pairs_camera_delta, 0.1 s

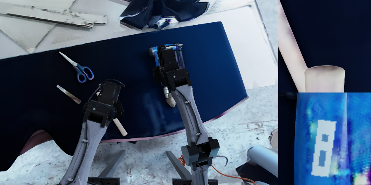R 107 -99 838, -5 -22 97, 98 -21 0, 41. L -111 80 783, 2 9 100, 95 -31 1, 24. Camera 931, -3 -16 -99

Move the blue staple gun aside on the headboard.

R: position x=+3 y=-5 z=-7 rotation rx=+2.4 ry=+0.1 rz=-0.1 grip=-41 | L: position x=+32 y=-10 z=-5 rotation rx=+1.9 ry=-0.7 rz=-2.0 grip=-24
